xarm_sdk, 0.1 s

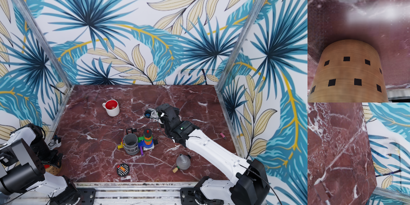R 339 -149 239, 84 -3 -54, 52 -21 83, 57. L 132 444 63, -27 1 -96, -7 -100 1, 87. Camera -109 -65 883, 62 -1 -78, 0 -100 1
right.set_servo_cartesian([339.3, -149.2, 239.1, 123.2, -9.4, 81.9])
right.set_gripper_position(513)
left.set_servo_cartesian([132.0, 443.9, 62.7, 179.3, 15.9, -4.2])
left.set_gripper_position(785)

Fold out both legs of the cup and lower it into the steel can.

right.set_servo_cartesian([339.3, -149.2, 239.0, 123.2, -9.4, 81.9])
right.set_gripper_position(520)
left.set_servo_cartesian([133.0, 447.8, 54.2, 180.3, 15.5, -5.0])
left.set_gripper_position(794)
